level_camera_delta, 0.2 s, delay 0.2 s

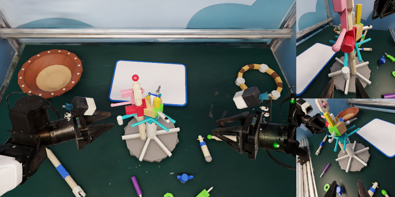R 183 491 231, -82 43 37, 52 30 80, 31. L -106 529 272, 90 23 37, 38 2 -93, 36. Camera 703, 1 84 54, 100 -1 0

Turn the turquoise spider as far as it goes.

R500500500500500500501 L503511498496500501501
